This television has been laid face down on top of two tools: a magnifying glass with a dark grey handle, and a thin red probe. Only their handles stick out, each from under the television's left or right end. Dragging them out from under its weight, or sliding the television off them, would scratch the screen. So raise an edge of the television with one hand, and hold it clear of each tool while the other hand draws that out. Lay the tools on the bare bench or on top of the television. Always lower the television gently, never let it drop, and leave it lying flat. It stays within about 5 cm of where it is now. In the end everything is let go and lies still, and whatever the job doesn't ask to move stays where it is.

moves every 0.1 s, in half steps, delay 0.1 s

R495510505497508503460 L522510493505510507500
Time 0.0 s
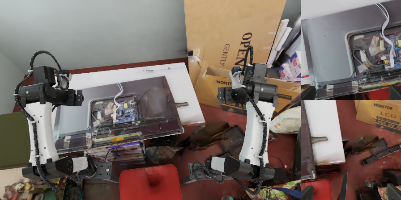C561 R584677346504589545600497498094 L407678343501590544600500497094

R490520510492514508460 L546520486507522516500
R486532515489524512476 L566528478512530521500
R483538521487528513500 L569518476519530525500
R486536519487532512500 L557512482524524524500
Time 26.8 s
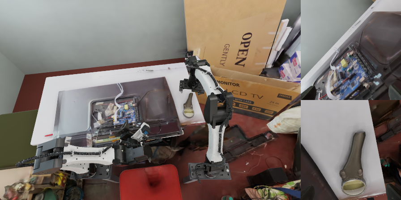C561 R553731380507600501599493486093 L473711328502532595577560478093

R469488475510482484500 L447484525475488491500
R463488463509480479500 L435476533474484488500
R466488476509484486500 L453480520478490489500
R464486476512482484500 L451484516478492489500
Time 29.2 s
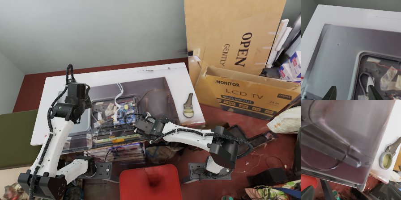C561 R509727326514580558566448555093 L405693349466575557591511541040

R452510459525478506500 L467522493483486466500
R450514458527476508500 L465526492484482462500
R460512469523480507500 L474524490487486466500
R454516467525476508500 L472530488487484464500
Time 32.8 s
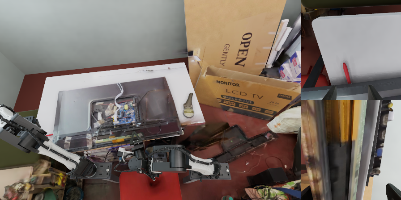C561 R474745322473509596497400509093 L339738324512599503489498599040

R496514509501504506500 L539514492502476464500
R498516508501504506500 L540508494503482466500
R496516507501504506500 L541504499502486470500
R496516507501504506500 L542500503504492472500
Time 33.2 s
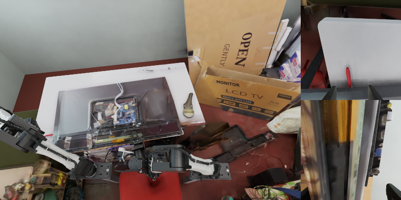C561 R474745322473509596498400509093 L338740322516599503481500598040

R498518508501504504500 L542500505506494475500
R498518508501504504500 L542500505506494475500
R498516508501504504500 L542500505506494475500
R498516508499504506500 L542500503506494475500
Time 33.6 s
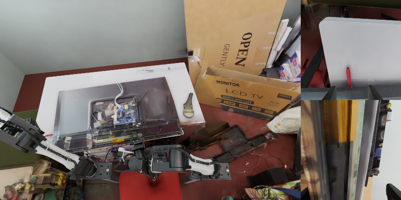C561 R474745322473509596497400508093 L338740322516599503480500598040

R498516508499504506500 L542500503506496475500
R498516508499504506500 L542500505506496475500
R498516508499504506500 L542500503506496475500
R498516508499504506500 L542500503506496475500
R498516508499504506500 L542500505506496475500
R496516507499504506500 L542500503506496475500
R497512503501504506500 L542500503506496475500
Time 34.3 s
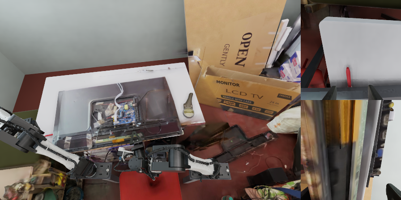C561 R474746323474509596497400509093 L338740322516599503480500598040

R500504502 L542500503506496475500
L542500503506496475500
L542500503506496475500
L538500504505496477500
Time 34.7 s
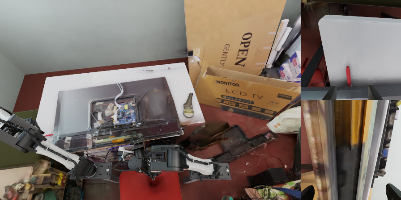C561 R474747323475509596498400508093 L340740323519598504480500598040

L530500502504496480500
L522498503503498488500
L514496501502498492500
L512496501501498494500
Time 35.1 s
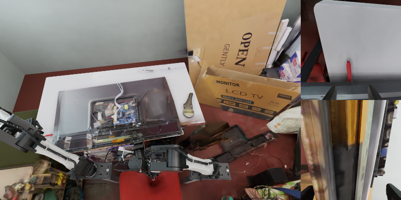C561 R474747323475508597500400508093 L342740323525597505479500598040

L512496501501498494500
L512496501501498494500
L512496501501498494500
L512496501501498494500
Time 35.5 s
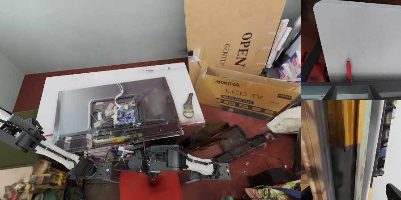C561 R474746324475508597500400508093 L343740323525597505479500598040

L510496500
L508498500
L504498499
hold
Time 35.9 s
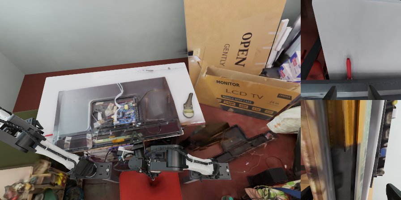C561 R474746324475508597500400508093 L344740323527596506478500598040

hold
R498502500498498498460
R498502500498500498460
R500502500498500498460
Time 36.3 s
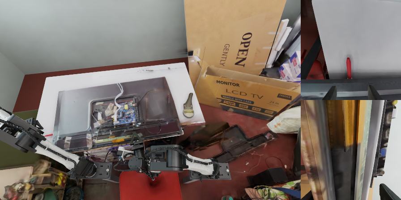C561 R474746324475508597501400508055 L344740323527596506478500598040

R500502500498500498460
R502502498499498496460
R502504498499498496464
R502504500499498496464
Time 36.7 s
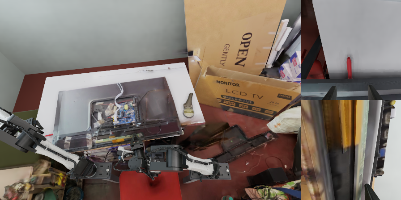C561 R473746324475507597502400508037 L344740323527596506478500598040

R500504498499498496464
R500494500
R500484500
R498464500
R496444501
R494426501
R492410500
R491400502
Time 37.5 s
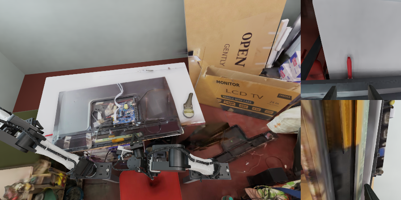C561 R473744324476509597500400509036 L344740323527596506478500598040

R491388504498498500490
R490372506496498499490
R490360508
R490356510498498500490
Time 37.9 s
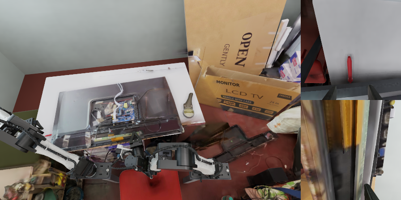C561 R473739324475514596499401515036 L344740323527596506478500598040

R490352510500500500490
R490358508
R490364508506500501490
R491374504508500502490
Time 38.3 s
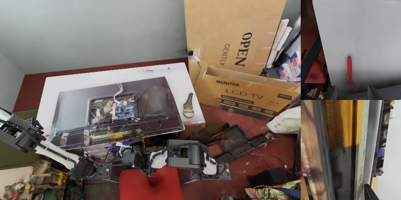C561 R473734325475520595498402520036 L344740323527596506478500598040

R489380504510500502490
R489384502512500503490
R489386502512500503490
R489386502512500503490
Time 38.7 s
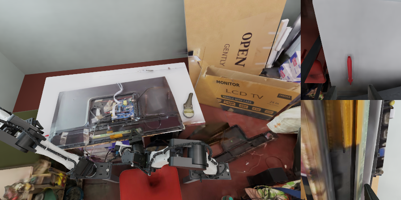C561 R473733326475521595498402521036 L344740323527596506478500598040

R489386502512500503490
R489386502512500503490
R489386502512500503490
R491392502512500503490 L504508501
R491400502512500503490 L508518500
R494420501509500504490 L515540499
R496434501509500504490 L514552503502498502500
